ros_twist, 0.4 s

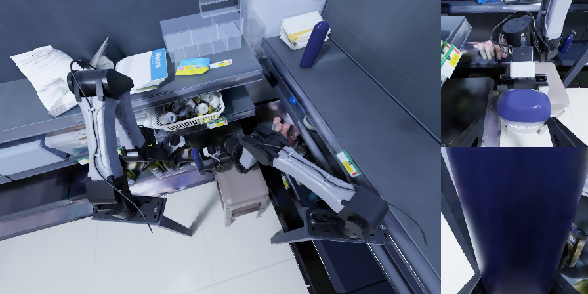R 250 157 313, -28 95 -11, 96 28 -6, 57. L 254 193 411, 29 -86 -43, -95 -33 2, 70. Camera -84 -1 1078, 49 8 -87, 8 -100 -5

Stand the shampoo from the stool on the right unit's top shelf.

right_twist: {linear: {x: 0.043, y: -0.113, z: 0.082}, angular: {x: 0.00, y: 0.02, z: -0.24}}
right_gripper: {position: 0.016}
left_twist: {linear: {x: 0.004, y: 0.100, z: -0.077}, angular: {x: 0.02, y: -0.04, z: 0.25}}
left_gripper: {position: 0.070}
